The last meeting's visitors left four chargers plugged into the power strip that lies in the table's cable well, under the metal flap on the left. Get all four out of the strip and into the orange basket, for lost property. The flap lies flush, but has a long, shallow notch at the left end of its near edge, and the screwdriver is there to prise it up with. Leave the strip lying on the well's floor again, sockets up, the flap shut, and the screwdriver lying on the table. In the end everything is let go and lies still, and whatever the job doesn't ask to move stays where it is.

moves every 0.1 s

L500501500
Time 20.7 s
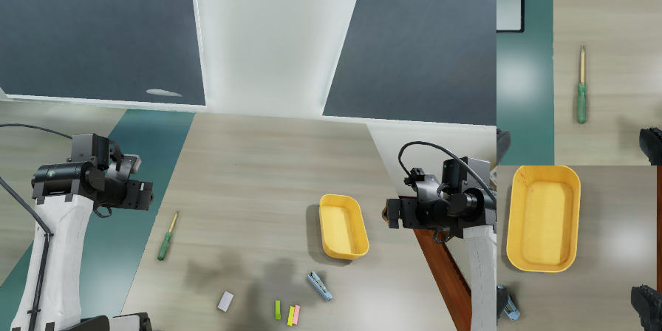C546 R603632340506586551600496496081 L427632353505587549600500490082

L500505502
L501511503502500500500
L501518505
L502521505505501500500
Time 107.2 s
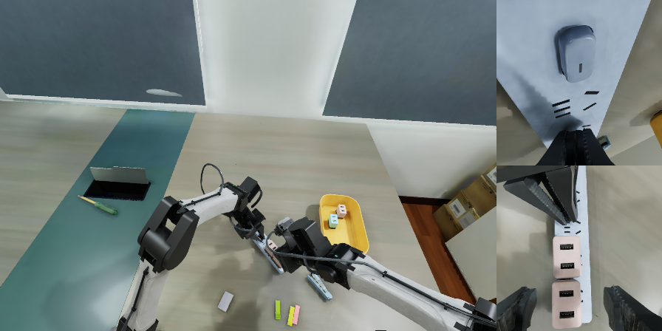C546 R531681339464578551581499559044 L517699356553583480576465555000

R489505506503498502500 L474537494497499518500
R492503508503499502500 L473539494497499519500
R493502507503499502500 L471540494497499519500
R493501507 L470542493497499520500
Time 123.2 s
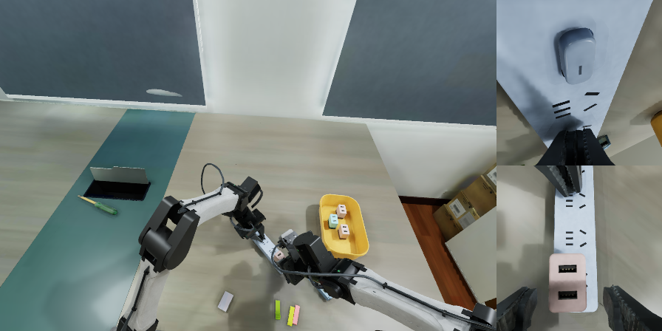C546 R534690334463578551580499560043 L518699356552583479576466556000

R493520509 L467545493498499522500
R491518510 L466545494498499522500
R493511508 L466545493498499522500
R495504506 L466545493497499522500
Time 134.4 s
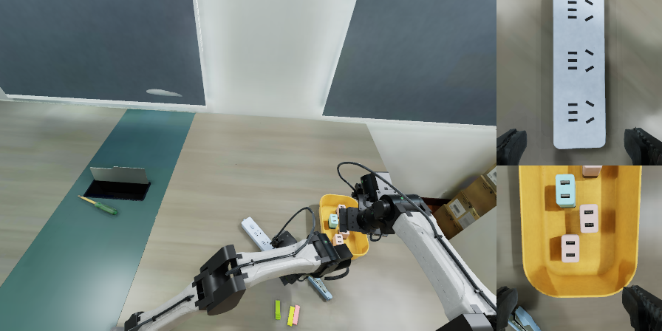C546 R586665350505593536599499489069 L533693334476588541581495559062

L499498499
L500498499
L501497499
L502496499
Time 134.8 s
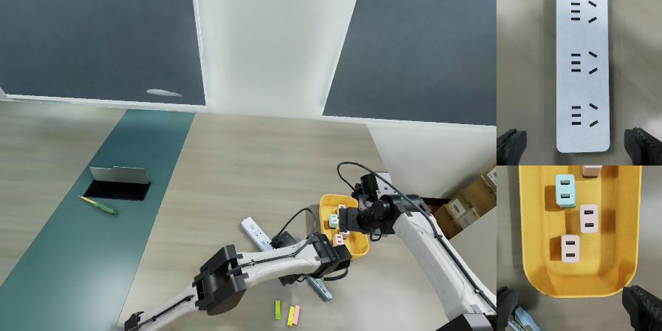C546 R586665350505593536599499489069 L533693334475587541581496559062

L502496500
L502496500
L503494500
L502494500
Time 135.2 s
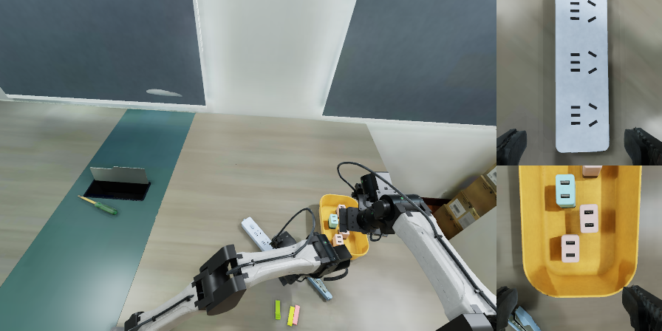C546 R586665350505593536599499489069 L533693334475588542581495559062

L502496499
L501498499
L501500499
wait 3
L498508504
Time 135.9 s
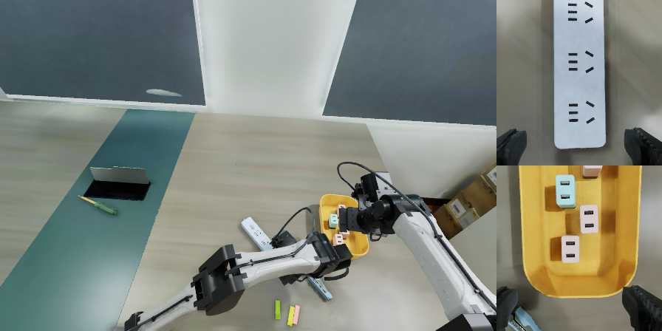C546 R586665350505593536599499489069 L533692334476588542581494558062

L497515509
L495520512499499500500
L496520513
L496517515
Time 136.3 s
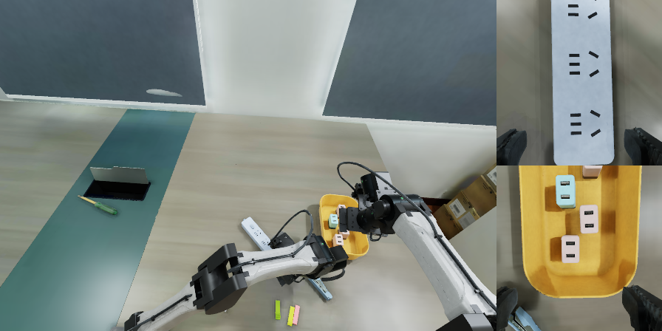C546 R586665351505593536599499489069 L532698335476588542582495558062

L498511512
L499508510
L498508508
L496510508
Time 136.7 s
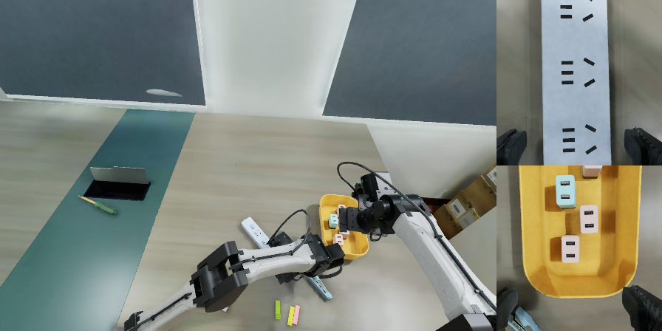C546 R586665351505593536599499489069 L532700337477588542582494558062

L495511509500498500500
L496509510
L496509510
L496507508
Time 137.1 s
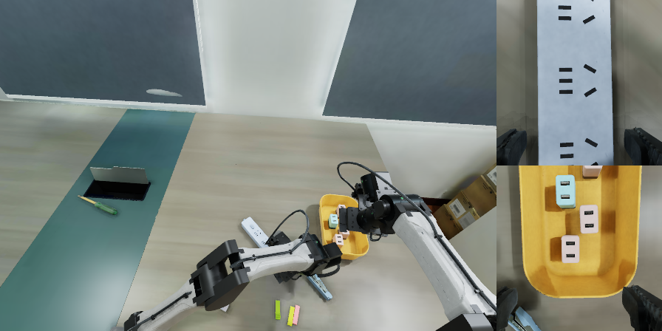C546 R586665351505593536599499489069 L531702338477588542581494558062

L496505506
L497504505
L496504505
L496504505
L496504505
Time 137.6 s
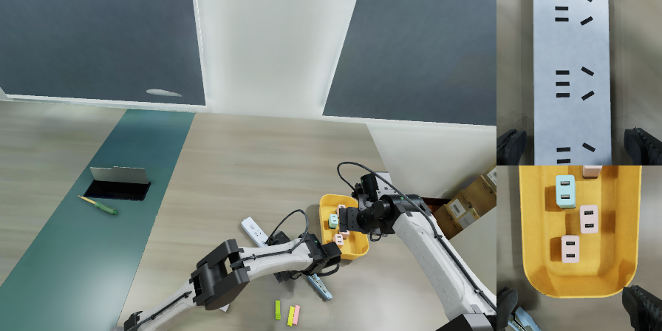C546 R586665351505593536599499489069 L532703339477588542581493558062

L496503504
L497503503
L498503501
L499503500
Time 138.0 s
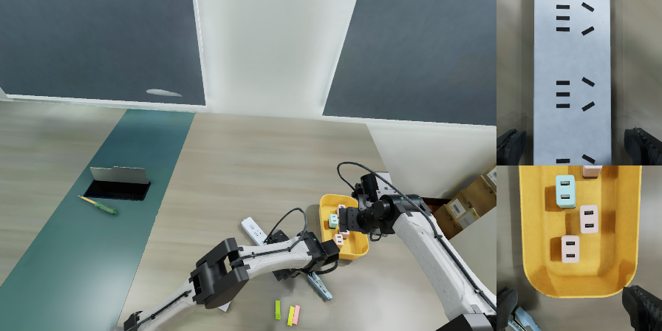C546 R586665351505593536599499489069 L531703340477588541580494559062

L500502499
hold
hold
L500501500500500500460
L500501500500500500460
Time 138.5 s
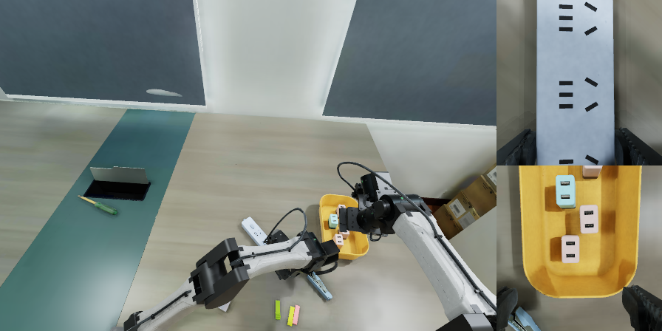C546 R586665351505593536599499489069 L531703340476588541580494559044

L500501500500500500460
L500501500500500500460
L500501500500500500460
L500478500502499497490
L500454500505499494490
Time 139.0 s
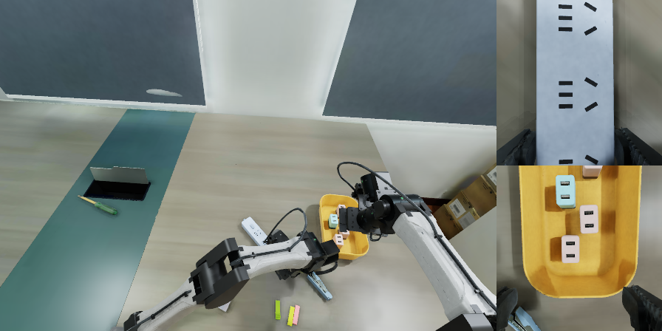C546 R586665351505593536599499489069 L531703340476588541580494559045

L493439505506497492490
L485426510507496490490
L474436517506493491490
L463455522505491494490
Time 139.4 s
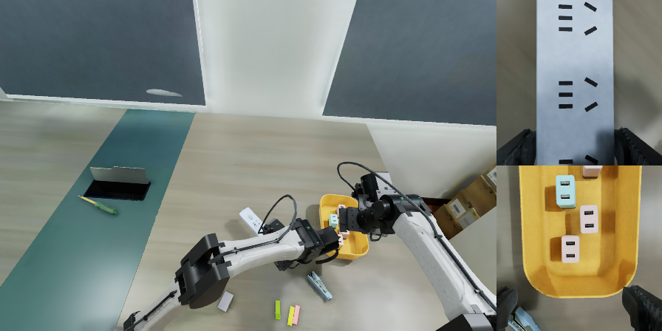C546 R586665351505593536599499489069 L528686343484588544577483561045

L456477525502490499490
L458489525501490500490
L463489525502491498490
L465486524503492496490
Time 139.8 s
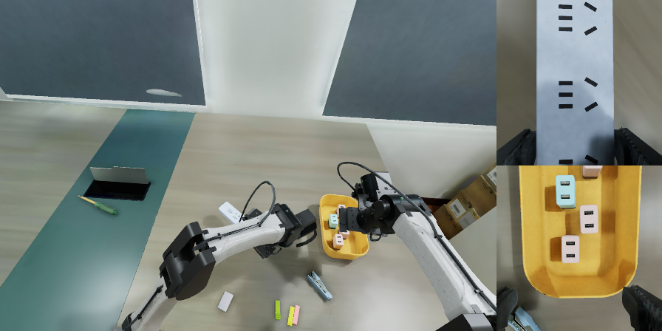C546 R586665351505593536599499489069 L513686350476588540570487570045

L467482524503492494490
L468482525503492494490
L468484525502492494490
L467486524502493495490
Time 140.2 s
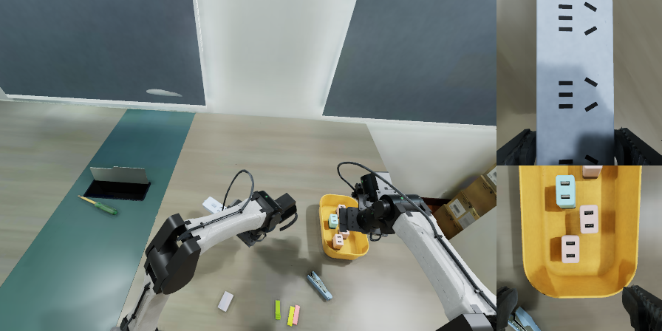C546 R586665351505593536599499489069 L501684358474589538561485578045

L466487523501493496490
L467486523502494496490
L467486524502494496490
L466486524502494496490
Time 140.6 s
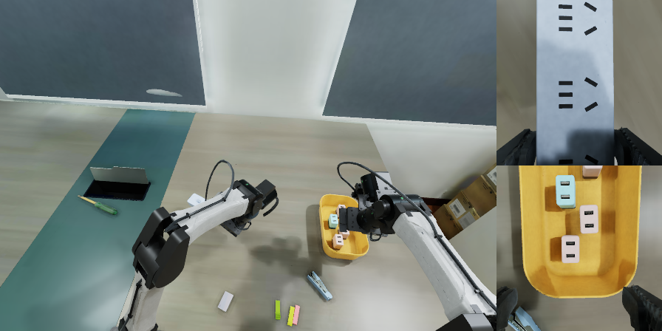C546 R586665351505593536599499489069 L489684365472590534553485583045

L466486524502493496490
L466486524502493496490
L467487523502493496490
L467486523502494496490
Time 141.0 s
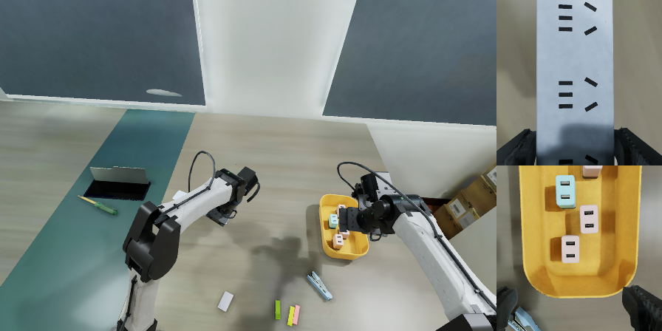C546 R586665351505593536599499489069 L476684373470591529544486589045

L467486524503494496490
L467485525503494496490
L468484527504493496490
L469483529504493496490
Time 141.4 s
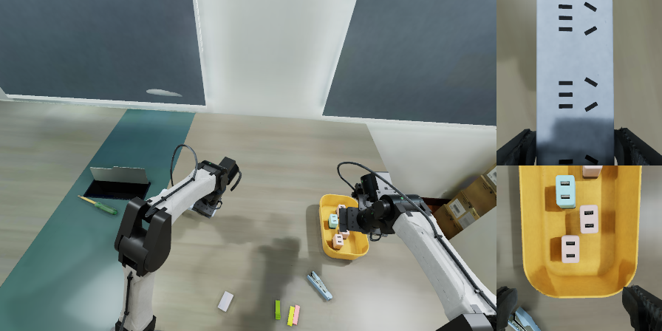C546 R586665351505593536599499489069 L464683379469592526535486593045

L470484530504494497490
L468489529502494498490
L467495526500494498490
L466498525498493499490
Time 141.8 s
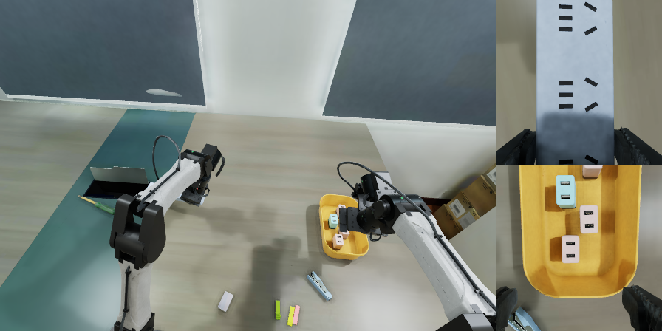C546 R586665351505593536599499489069 L452680388469592525526483595045

L466497525499493498490
L467495526499493498490
L466495525499494498490
L466495525499494499490
